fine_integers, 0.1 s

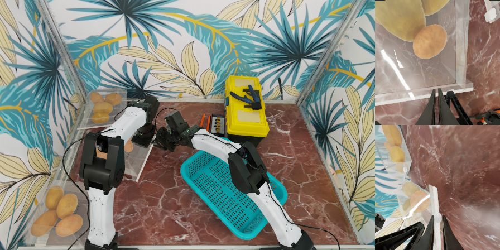R 442 185 54, 23 72 -65, -22 -62 -76, 12. L 423 225 81, 14 14 -98, 94 -34 8, 4. Camera -118 68 875, 63 -3 -78, -1 -100 3
44171,18499,5385,-22565,3782,-1464,1229,42272,22523,8069,-25289,-17829,-3022,352

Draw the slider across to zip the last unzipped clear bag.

48132,17930,5721,-22104,3498,-1595,0,40599,23905,7163,-24406,-17660,-2271,0
